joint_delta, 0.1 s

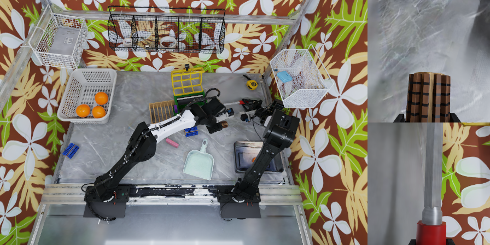R joints -28 127 66 29 -67 -114, 488 -385 69, 72 66 -20, 23 5 97, 24. L joints -56 142 131 -45 7 14, 320 -222 98, 21 -54 -82, -96 -29 -5, 37. Camera -161 -26 981, 49 -2 -87, 0 -100 2

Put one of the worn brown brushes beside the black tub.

R500500500500500500494 L481508469564472455495
